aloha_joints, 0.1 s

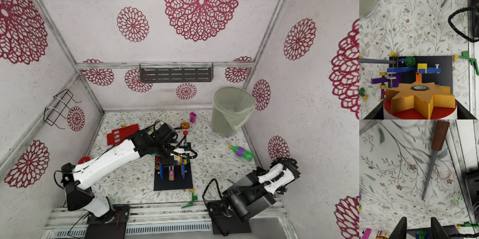R joints -65 70 49 -75 -15 53, 106 -434 113, 20 17 -96, -87 48 -10, 31. L joints -56 95 94 -60 9 33, 201 -45 245, 15 -49 -86, -99 -1 -16, 72. Camera -116 -46 884, 65 -3 -76, -4 -100 0
[-0.977, 1.650, 1.640, -1.045, 0.162, 0.573, 0.75, -1.143, 1.223, 0.857, -1.302, -0.262, 0.921, 0.32]

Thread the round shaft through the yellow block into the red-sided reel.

[-0.977, 1.650, 1.640, -1.045, 0.163, 0.573, 0.32, -1.188, 1.254, 0.790, -1.222, -0.177, 0.918, 0.31]
